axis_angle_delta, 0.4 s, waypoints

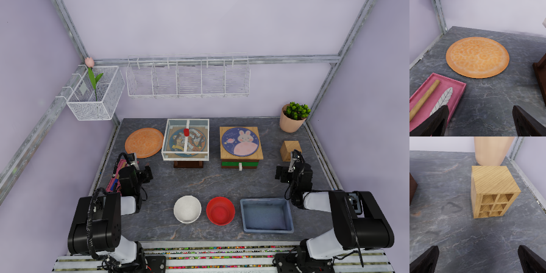R 375 -340 71, 85 -19 -49, -16 -98 9, 93. L 383 351 90, 91 11 -40, 15 -99 6, 76. Camera -113 52 887, 64 0 -77, -2 -100 -1

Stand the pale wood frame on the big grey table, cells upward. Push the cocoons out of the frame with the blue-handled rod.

right position: 5.8 -2.4 5.6; rotation: 0.20 0.97 0.11 26.9
left position: -7.0 10.0 -0.5; rotation: 0.09 0.79 -0.60 25.5; gripper: 7.5
